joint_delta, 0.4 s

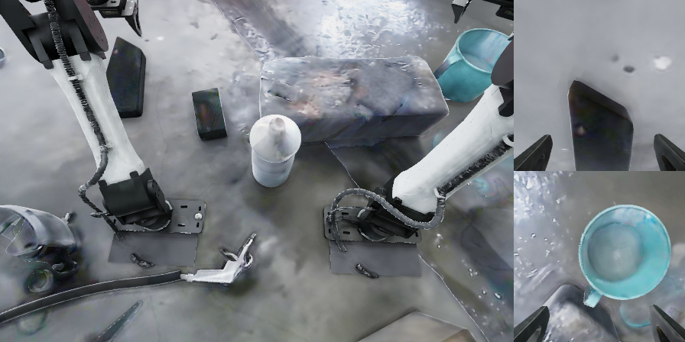R joints -22 108 104 -70 12 11, 370 -418 180, 17 -28 -94, -59 -80 13, 94. L joints 19 144 141 -87 0 15, 452 385 72, -2 0 -100, 7 -100 0, 94. Camera -78 4 547, 33 3 -94, 4 -100 -1

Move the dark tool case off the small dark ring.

R503480516466490506501
